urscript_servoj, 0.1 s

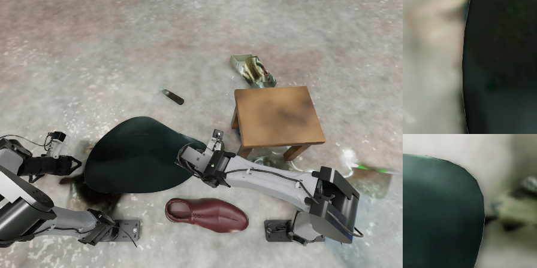R joints 63 100 71 -43 28 76, 236 -17 107, 53 2 -85, -24 -95 -18, 48. L joints 50 94 57 -50 26 57, 230 487 64, 35 -25 -90, -17 -96 20, 42. Camera -6 2 815, 43 0 -90, 0 -100 0
servoj([1.0981, 1.7471, 1.2471, -0.7569, 0.4913, 1.3233]) # right
rq_move(121) # right
servoj([0.8644, 1.6337, 0.9871, -0.8749, 0.4504, 0.9923]) # left
rq_move(139) # left

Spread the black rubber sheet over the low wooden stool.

servoj([1.0837, 1.8030, 1.2265, -0.6939, 0.4774, 1.3304]) # right
rq_move(123) # right
servoj([0.8717, 1.6178, 1.0247, -0.8680, 0.5525, 0.9998]) # left
rq_move(136) # left
